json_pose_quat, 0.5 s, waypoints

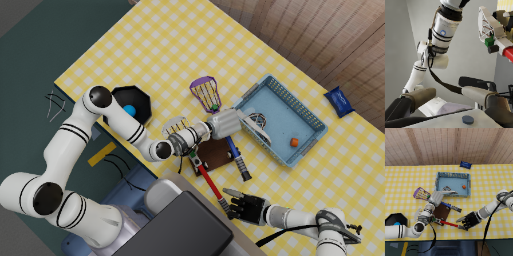R 297 -78 194, -14 97 20, -7 19 -98, 33, tips -10 72 129, -9 129 136, -15 89 80, -33 88 75, -52 93 72. L 458 55 92, 3 3 -100, 90 -43 1, 43, tips -7 69 130, -5 134 138, 5 90 80, 22 91 75, 41 97 72. Camera 210 -18 1110, 17 16 -97, 67 -74 0
{"right": {"position": [0.297, -0.078, 0.194], "rotation": [0.770, -0.634, -0.031, 0.072], "gripper": 0.033, "thumb": [-0.010, 0.072, 0.129], "index": [-0.009, 0.129, 0.136], "middle": [-0.015, 0.089, 0.080], "ring": [-0.033, 0.088, 0.075], "little": [-0.052, 0.093, 0.072]}, "left": {"position": [0.458, 0.055, 0.092], "rotation": [0.005, -0.846, -0.533, -0.019], "gripper": 0.043, "thumb": [-0.007, 0.069, 0.130], "index": [-0.005, 0.134, 0.138], "middle": [0.005, 0.090, 0.080], "ring": [0.022, 0.091, 0.075], "little": [0.041, 0.097, 0.072]}}

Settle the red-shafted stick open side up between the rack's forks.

{"right": {"position": [0.271, -0.084, 0.199], "rotation": [0.809, -0.577, 0.116, 0.003], "gripper": 0.038, "thumb": [-0.010, 0.073, 0.129], "index": [-0.009, 0.128, 0.136]}, "left": {"position": [0.457, 0.054, 0.129], "gripper": 0.050}}
